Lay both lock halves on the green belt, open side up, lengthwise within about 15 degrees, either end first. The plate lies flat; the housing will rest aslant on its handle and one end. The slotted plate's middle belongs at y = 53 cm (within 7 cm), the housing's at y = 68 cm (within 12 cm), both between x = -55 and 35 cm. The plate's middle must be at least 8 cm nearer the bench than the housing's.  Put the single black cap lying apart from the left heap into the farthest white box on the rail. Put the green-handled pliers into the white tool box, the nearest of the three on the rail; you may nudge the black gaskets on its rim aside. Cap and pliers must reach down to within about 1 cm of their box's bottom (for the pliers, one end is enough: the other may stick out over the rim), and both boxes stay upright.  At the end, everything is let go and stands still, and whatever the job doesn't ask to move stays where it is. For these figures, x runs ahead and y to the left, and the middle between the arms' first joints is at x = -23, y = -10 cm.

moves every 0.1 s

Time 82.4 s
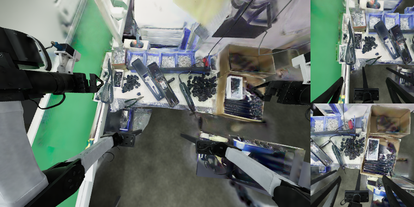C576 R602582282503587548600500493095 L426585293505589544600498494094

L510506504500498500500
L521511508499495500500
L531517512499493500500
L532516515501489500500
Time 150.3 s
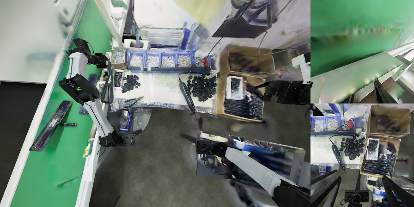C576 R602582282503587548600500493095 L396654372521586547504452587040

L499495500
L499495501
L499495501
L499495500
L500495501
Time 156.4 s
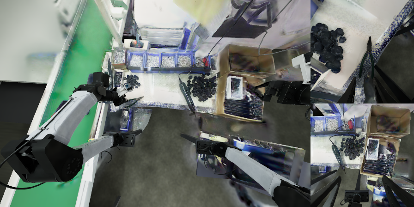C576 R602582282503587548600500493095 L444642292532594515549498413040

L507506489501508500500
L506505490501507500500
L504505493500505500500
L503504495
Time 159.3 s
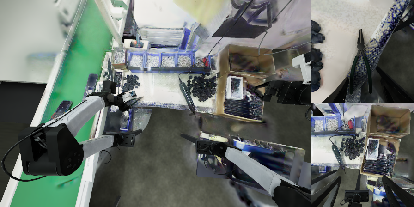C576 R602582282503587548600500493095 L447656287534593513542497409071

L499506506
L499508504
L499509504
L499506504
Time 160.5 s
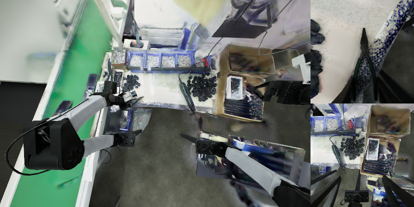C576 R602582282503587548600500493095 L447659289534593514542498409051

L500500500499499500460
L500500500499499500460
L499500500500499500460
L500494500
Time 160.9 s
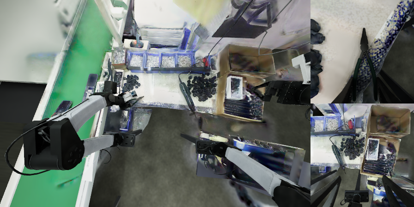C576 R602582282503587548600500493095 L447659289534593514542498409051

L500488500
L500477500
L500467501
L500458505
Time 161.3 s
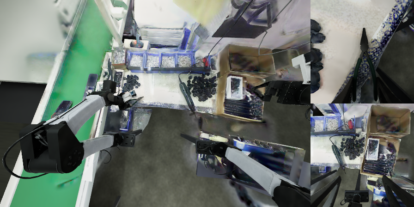C576 R602582282503587548600500493095 L447655288534593512543496410051

L500456506
L499468502
L499480499
L500489498
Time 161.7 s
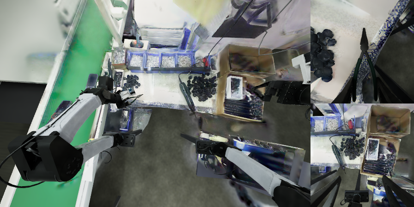C576 R602582282503587548600500493095 L447648289534593513543496410051

L500490501
L500490504
L500490505503501501490
L500490506504501501490
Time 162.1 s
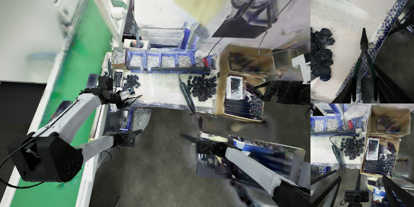C576 R602582282503587548600500493095 L447647288534593512543496410051

L499492506503501501490
L499496503
hold
hold
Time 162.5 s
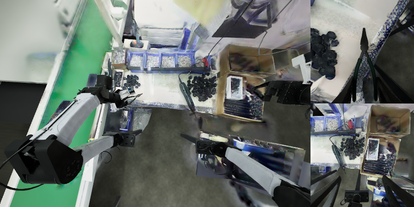C576 R602582282503587548600500493095 L447645289534593514543498410051

hold
hold
hold
hold
L491497501499496501490
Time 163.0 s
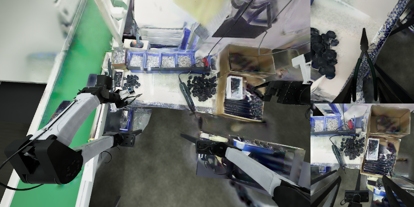C576 R602582282503587548600500493095 L447645289533593514543498410051

L481492502497492502490
L469487502496488503490
L460484502494484505490
L463487498493485505490
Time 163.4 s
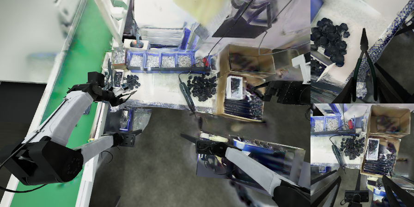C576 R602582282503587548600500493095 L437640292528594517553499415051

L464488496491485504490
L463490494490484504490
L465492494490484503490
L463493495489483504490
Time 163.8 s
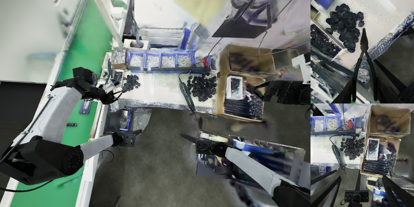C576 R602582282503587548600500493095 L426634293521596516565498424051

L462493495489482504490
L465494496489483503490
L463495497490482504490
L461496497489482504490
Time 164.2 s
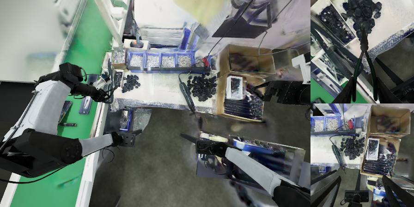C576 R602582282503587548600500493095 L414630295514598513577497436051

L464498497490483503490
L462500499490482503490
L461501499489481503490
L464501500490482503490
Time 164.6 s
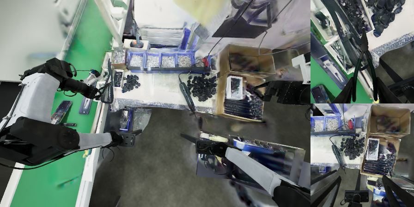C576 R602582282503587548600500493095 L401628298508599509586497449051

L462504501490482504490
L461506501490481504490
L464507501490482503490
L471522500491484503490
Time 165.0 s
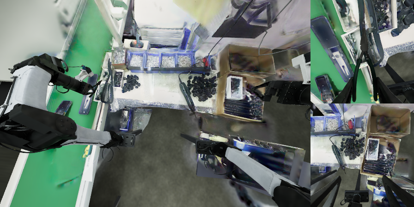C576 R602582282503587548600500493095 L389628301503600504593499464051

L482532498492487502490
L489531497493491501490
L494533497495493501490
L497533496496495500490
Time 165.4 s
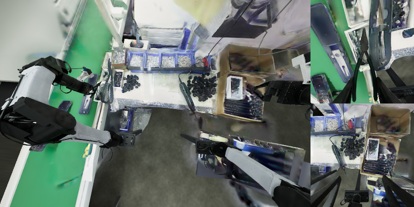C576 R602582282503587548600500493095 L386635301501600501595499470051

L499533496497496500490
L499530497497496500490
L499526498498497500490
L499524497498497500490
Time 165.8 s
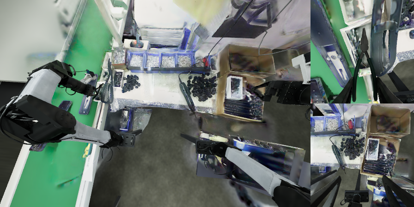C576 R602582282503587548600500493095 L386640301501600501596499471051

L499522496497497500490
L500522496497497500490
L500522495497497499490
L500523494496497499490
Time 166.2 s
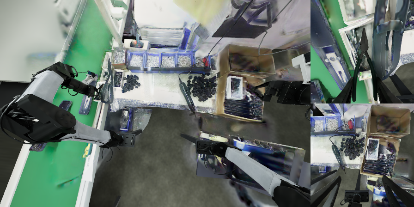C576 R602582282503587548600500493095 L386643301500600501596500471051

L500519494496497499490
L501516494496497499490
L501514493497497499490
L501513493496497499490
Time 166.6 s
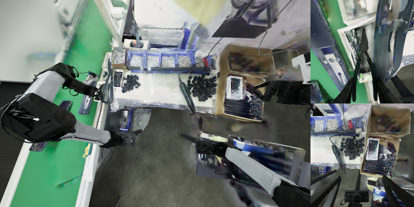C576 R602582282503587548600500493095 L386645302500600501596500471051

L501513492496497499490
L501512493496497499490
L501511493497498499490
L501508496
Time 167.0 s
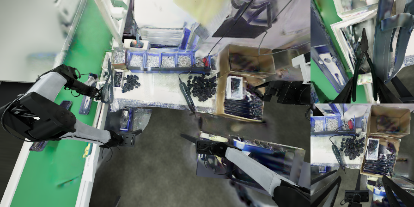C576 R602582282503587548600500493095 L387647300501600499596498473051

L500503498
hold
hold
hold
hold
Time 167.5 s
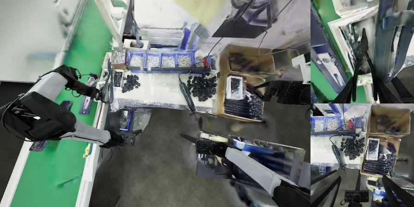C576 R602582282503587548600500493095 L387648300501600498596498473051

L500500500500500500514
L500500500500500500511
L500500500500500500510
hold
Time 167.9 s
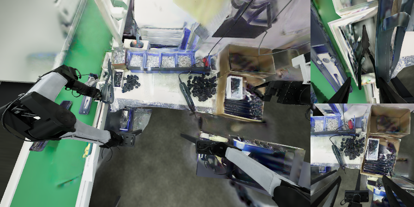C576 R602582282503587548600500493095 L387648300501600498596498473062

hold
hold
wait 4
L500487500
L499473500
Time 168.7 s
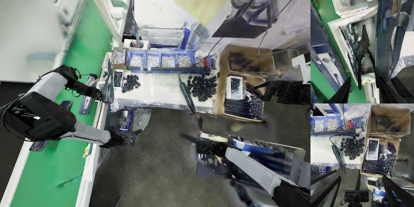C576 R602582282503587548600500493095 L387647300501600498596498473062

L499455503506500498500
L500442506514499497500
L503444506521498495500
L505448507525499494500
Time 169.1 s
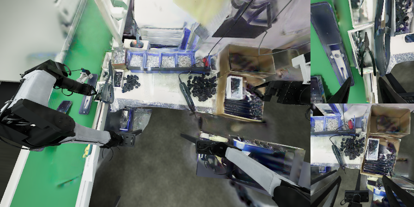C576 R602582282503587548600500493095 L385634302503599510597500477062

L506457511528500493500
L508467513529501492500
L508471515530501491500
L506469518531501493500
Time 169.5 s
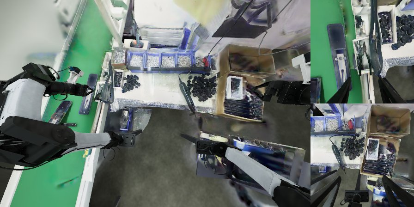C576 R602582282503587548600500493095 L387626302510594533598496480062

L504472518525502496500
L503477515518503498500
L502483513512503500500
L502488508508502500500
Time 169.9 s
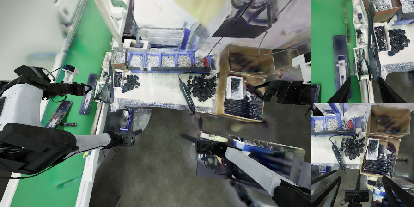C576 R602582282503587548600500493095 L387622305513588545598496480062

L501489506507502501500
L502490504506502501500
L501491503505501501500
L500493502503501501500
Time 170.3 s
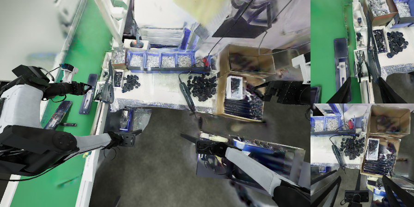C576 R602582282503587548600500493095 L388621306513586549598497479062

L500496501
hold
hold
hold
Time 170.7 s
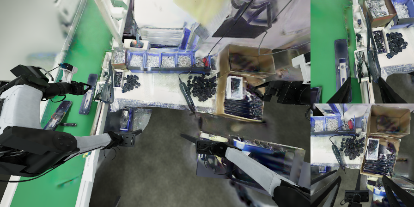C576 R602582282503587548600500493095 L388620307513586550598497478062

hold
hold
hold
hold
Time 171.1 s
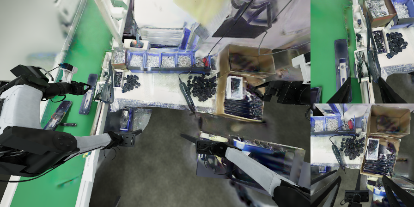C576 R602582282503587548600500493095 L388620307513586550598498478062

hold
hold
hold
hold
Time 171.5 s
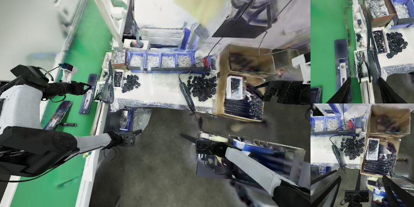C576 R602582282503587548600500493095 L388620307513586550598498478062

hold
hold
hold
hold
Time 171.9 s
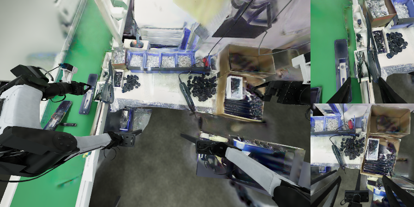C576 R602582282503587548600500493095 L388620307513586550598498478062

done
